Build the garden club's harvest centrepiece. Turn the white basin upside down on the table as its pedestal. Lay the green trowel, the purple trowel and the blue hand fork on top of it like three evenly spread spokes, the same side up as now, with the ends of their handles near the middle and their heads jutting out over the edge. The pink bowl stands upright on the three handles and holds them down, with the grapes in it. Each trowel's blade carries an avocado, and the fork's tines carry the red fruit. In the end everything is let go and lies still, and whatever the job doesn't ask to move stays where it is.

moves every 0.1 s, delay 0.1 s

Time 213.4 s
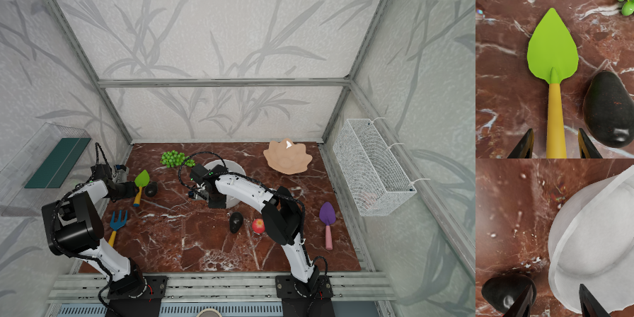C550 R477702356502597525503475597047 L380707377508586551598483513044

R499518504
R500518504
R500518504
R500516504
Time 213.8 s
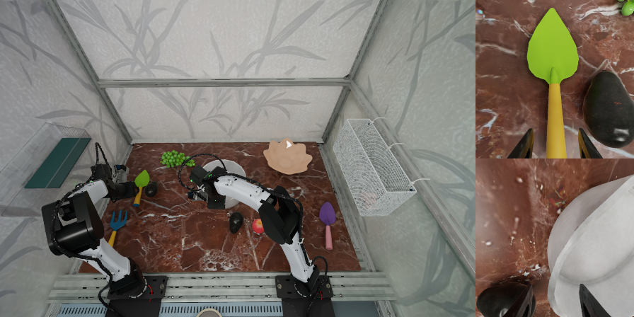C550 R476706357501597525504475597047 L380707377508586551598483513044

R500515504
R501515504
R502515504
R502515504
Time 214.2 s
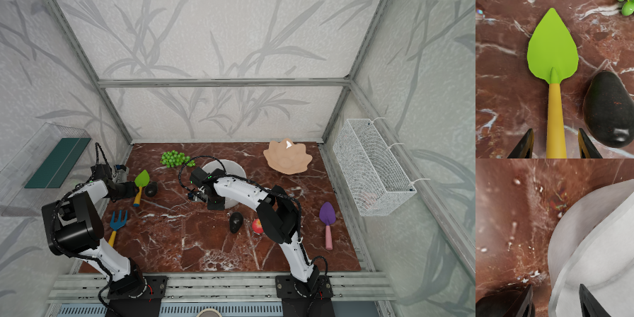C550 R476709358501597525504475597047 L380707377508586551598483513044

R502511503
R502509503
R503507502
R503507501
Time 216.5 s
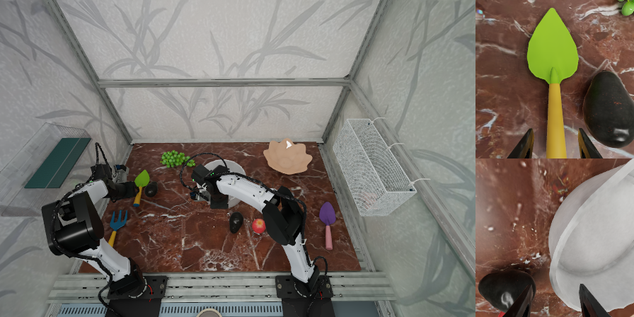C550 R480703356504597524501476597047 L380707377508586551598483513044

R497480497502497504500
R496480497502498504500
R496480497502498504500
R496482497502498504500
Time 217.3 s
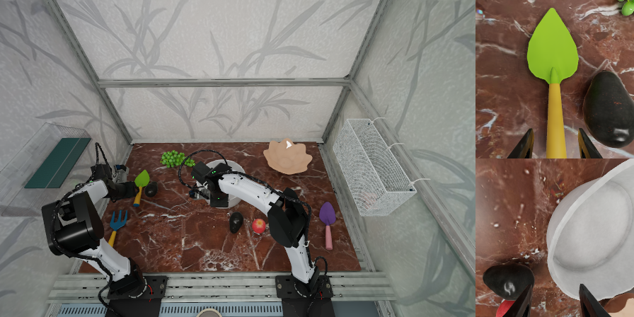C550 R479697355501596526499474596047 L380707377508586551598483513044

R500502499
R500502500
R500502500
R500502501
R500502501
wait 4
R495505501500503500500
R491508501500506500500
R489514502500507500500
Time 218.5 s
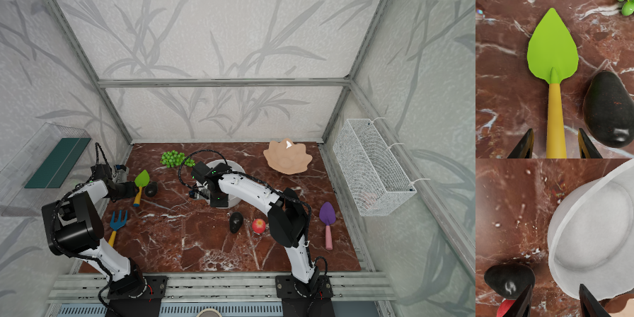C550 R479697355500597526499474597047 L380707377508586551598483513044

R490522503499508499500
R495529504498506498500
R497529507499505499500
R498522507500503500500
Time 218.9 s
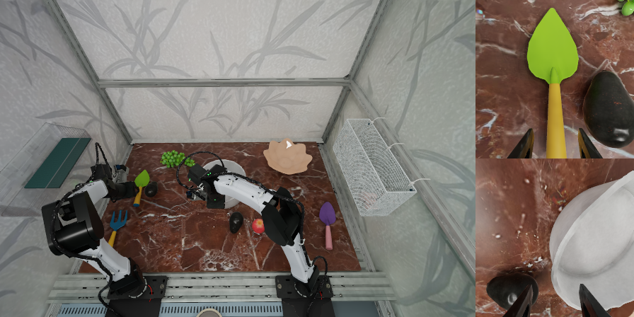C550 R476701355502597525503475597047 L380707377508586551598483513044

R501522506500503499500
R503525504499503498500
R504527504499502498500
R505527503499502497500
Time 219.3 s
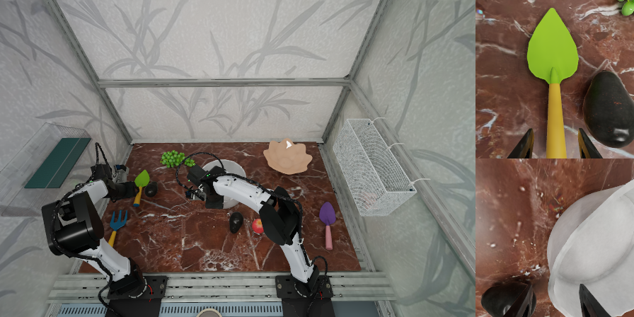C550 R474703357500596526504474596047 L380707377508586551598483513044

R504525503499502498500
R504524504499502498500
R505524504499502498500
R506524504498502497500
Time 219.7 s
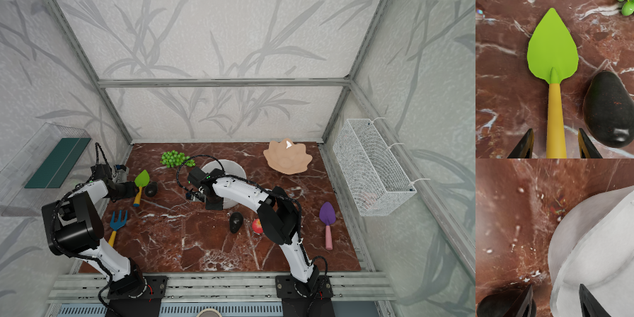C550 R474706357499596527504473596047 L380707377508586551598483513044

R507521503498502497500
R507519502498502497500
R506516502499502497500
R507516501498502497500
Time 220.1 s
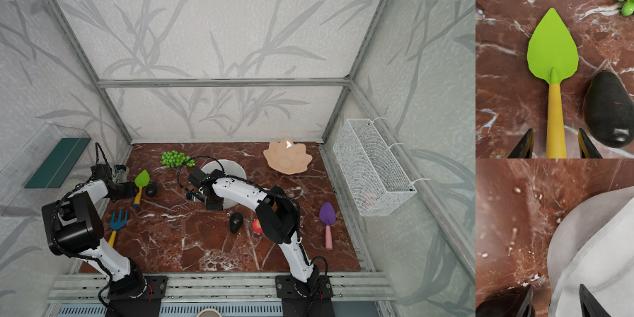C550 R474708358500596527504473596047 L380707377508586551598483513044

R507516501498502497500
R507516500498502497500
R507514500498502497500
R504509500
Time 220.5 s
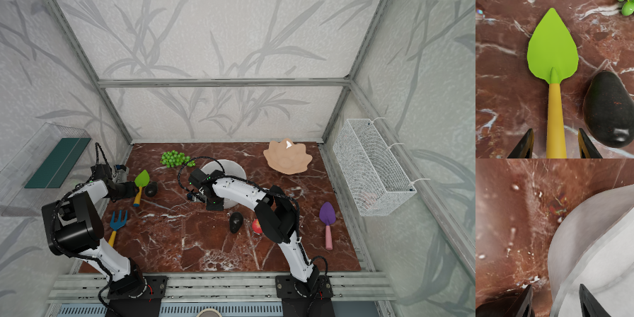C550 R475711358501597525505475597047 L380707377508586551598483513044

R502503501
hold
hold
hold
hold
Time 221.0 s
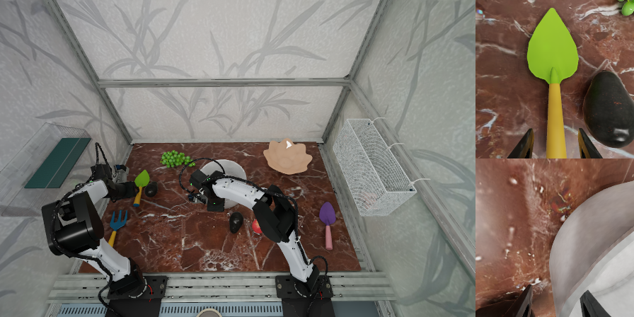C550 R475712358502597525505475597047 L380707377508586551598483513044

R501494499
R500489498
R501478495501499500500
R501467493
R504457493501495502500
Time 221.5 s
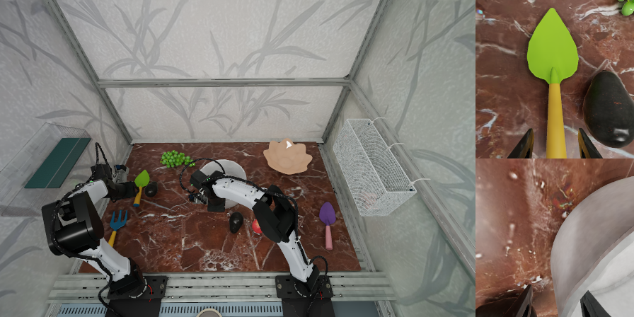C550 R477712357505597523505476597047 L380707377508586551598483513044

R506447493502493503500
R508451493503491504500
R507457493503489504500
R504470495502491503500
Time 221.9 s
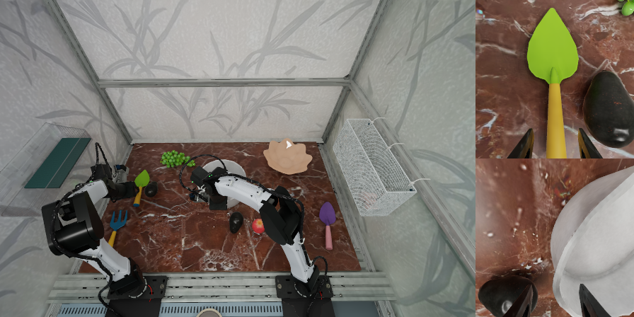C550 R479704356503597525501475597047 L380707377508586551598483513044

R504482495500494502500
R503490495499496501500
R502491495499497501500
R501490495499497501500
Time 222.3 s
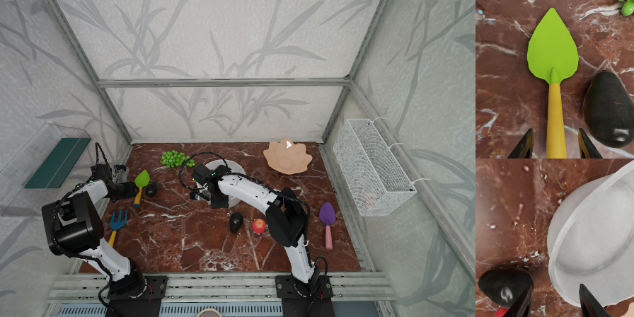C550 R480700356502596526498474596047 L380707377508586551598483513044

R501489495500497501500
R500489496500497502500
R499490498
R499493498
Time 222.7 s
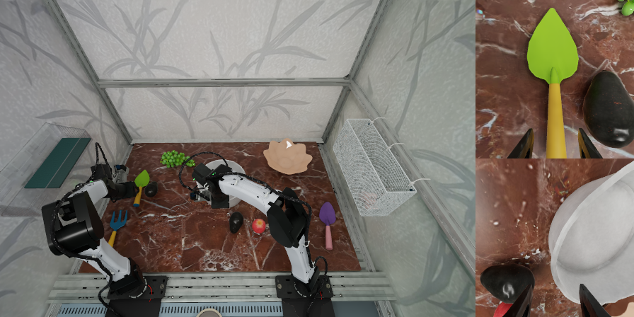C550 R480699355501597526496474597047 L380707377508586551598483513044

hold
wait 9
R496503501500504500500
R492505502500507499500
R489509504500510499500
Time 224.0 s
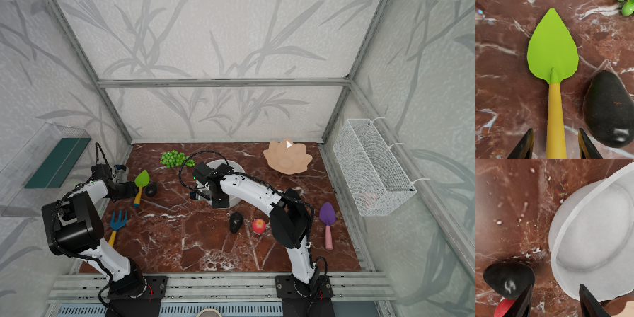C550 R480697354500597526496474597047 L380707377508586551598483513044

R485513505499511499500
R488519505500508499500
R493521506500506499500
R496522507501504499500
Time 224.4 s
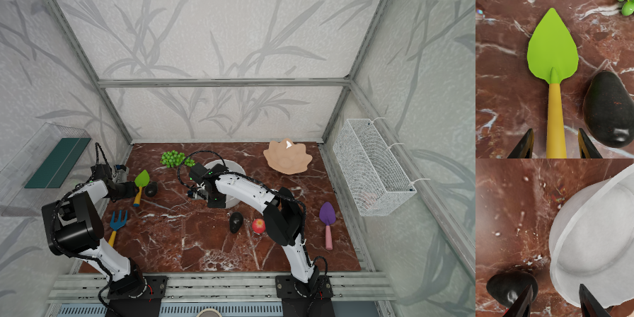C550 R477700355501597525504475597047 L380707377508586551598483513044

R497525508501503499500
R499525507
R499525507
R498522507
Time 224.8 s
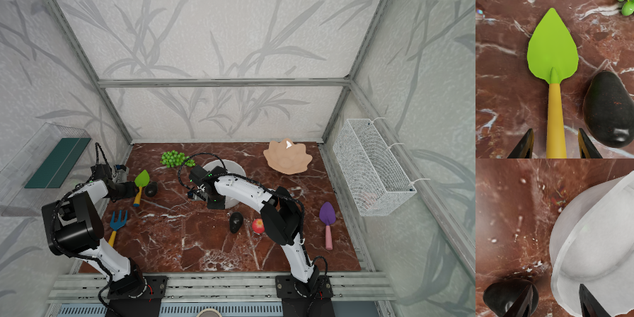C550 R476704356501597525505475597047 L380707377508586551598483513044

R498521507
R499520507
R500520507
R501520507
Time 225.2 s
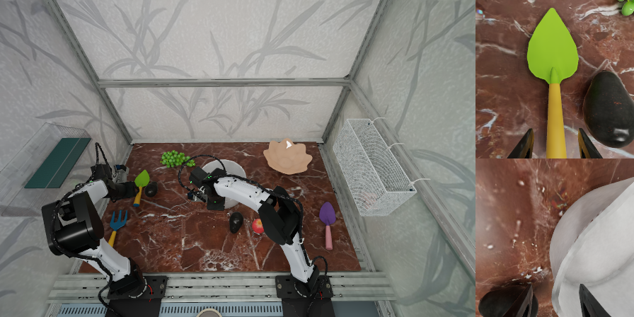C550 R476706356501597525505475597047 L380707377508586551598483513044

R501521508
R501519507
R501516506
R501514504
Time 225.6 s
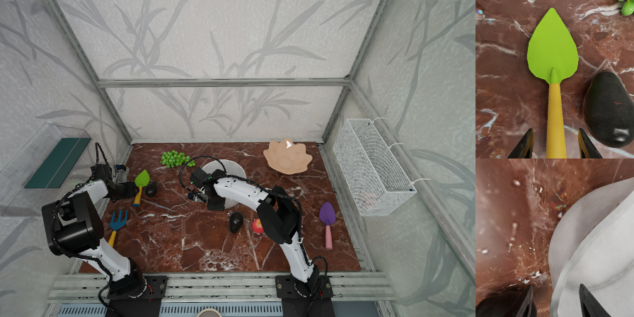C550 R475709357501597525506475597047 L380707377508586551598483513044

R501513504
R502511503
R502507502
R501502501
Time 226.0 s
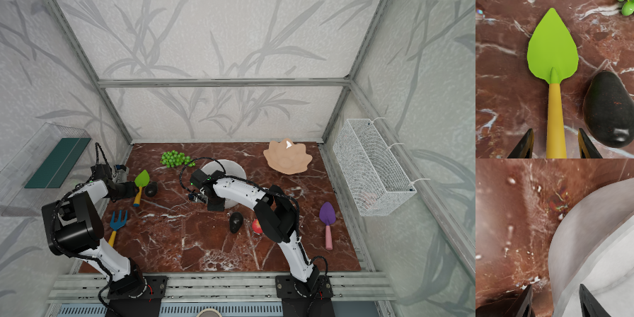C550 R476712358502597525506475597047 L380707377508586551598483513044

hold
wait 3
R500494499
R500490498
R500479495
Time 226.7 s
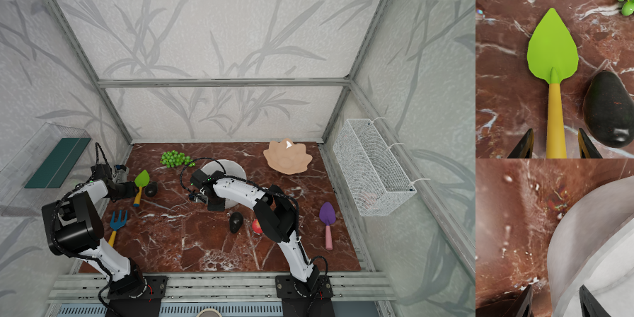C550 R476712358503597525506475597047 L380707377508586551598483513044

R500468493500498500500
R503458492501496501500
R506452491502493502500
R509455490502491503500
